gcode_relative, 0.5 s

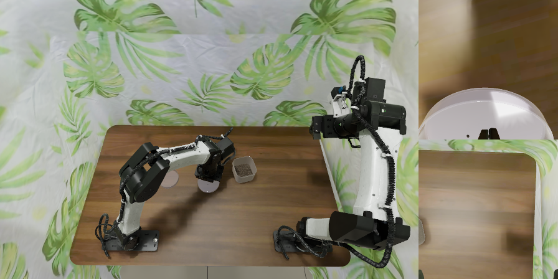R 282 -351 307, 47 2 -88, 3 -100 -1, 94. L 236 25 17, -1 0 -100, -26 -96 0, 1. Camera -143 8 919, 54 2 -84, 1 -100 -2

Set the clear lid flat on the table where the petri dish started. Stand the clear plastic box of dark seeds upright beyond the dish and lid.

T1 G91 G1 X-3.8 Y44.6 Z-39.1 A0.2 B0.0 C2.8 S81.1
T2 G91 G1 X-0.7 Y1.4 Z14.6 A0.4 B0.0 C0.3 S16.5
